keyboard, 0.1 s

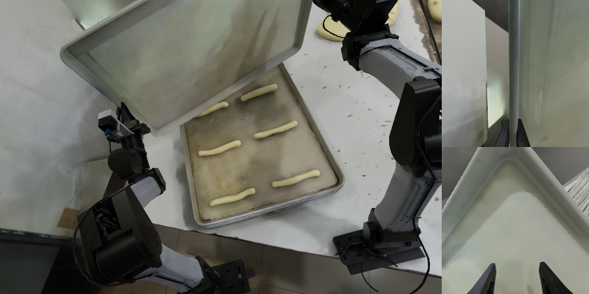R 138 315 616, -54 -29 79, 49 65 58, 50. L -393 425 398, -24 -38 90, 96 3 27, 8. Camera 732, -21 86 47, 97 24 0

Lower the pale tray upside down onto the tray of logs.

R> a7 r15 s6 k5 q1 j5 L> x8
